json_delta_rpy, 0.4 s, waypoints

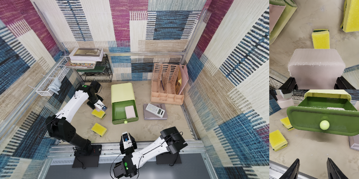R 51 4 177, 90 28 -35, 30 -95 1, 46. L 298 245 187, 12 6 -99, -80 60 -6, 59. Camera -123 -54 893, 63 -2 -77, -3 -100 0

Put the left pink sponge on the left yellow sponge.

{"right": {"position": {"x": 0.0, "y": 0.1, "z": 0.1}, "rotation": {"roll": 0.1, "pitch": -0.1, "yaw": 0.0}}, "left": {"position": {"x": -1.2, "y": 13.0, "z": -24.2}, "rotation": {"roll": 0.3, "pitch": 2.5, "yaw": 5.2}, "grip": 0.60}}
